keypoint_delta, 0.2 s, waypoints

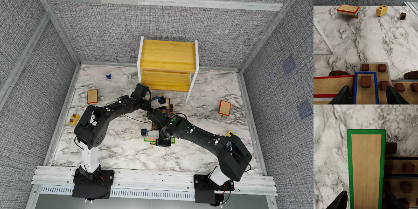R 34 890 275, -24 97 2, 6 -1 100, 53. L 58 873 431, 87 49 -8, -7 -3 -100, 52. Camera 981, 2 88 48, 100 -2 0

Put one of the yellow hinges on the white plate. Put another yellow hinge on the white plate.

R501500500499499495499499504 L500501501499503499498500508
